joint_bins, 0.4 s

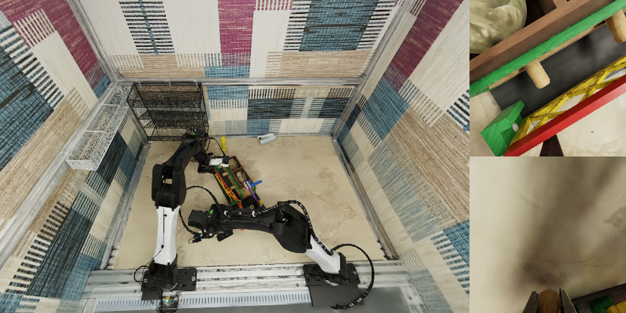R joints 72 133 106 -63 21 -41, 194 102 27, 33 -11 -94, 87 41 26, 19. L joints -12 133 118 -71 20 83, 445 154 74, -3 -35 -94, -100 8 0, 0. Camera -111 61 889, 62 -2 -78, -3 -100 0

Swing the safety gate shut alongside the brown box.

128 128 128 128 128 128 43 126 134 138 125 129 127 0
